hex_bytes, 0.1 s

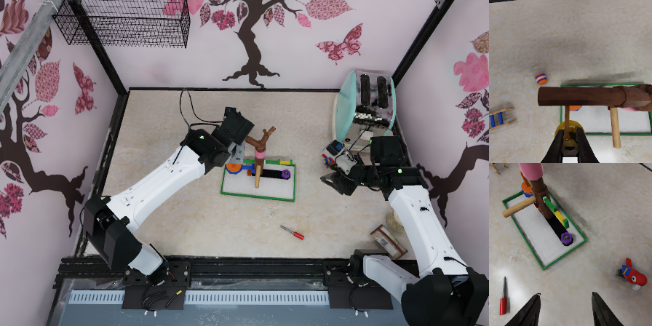R 255 738 378, -51 74 43, 65 1 76, 51. L -43 697 440, 6 81 59, 99 2 -13, 13. Camera 918, 0 87 49, 100 0 0

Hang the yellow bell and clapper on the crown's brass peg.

8008008008008008007238008047FF800800800FFF
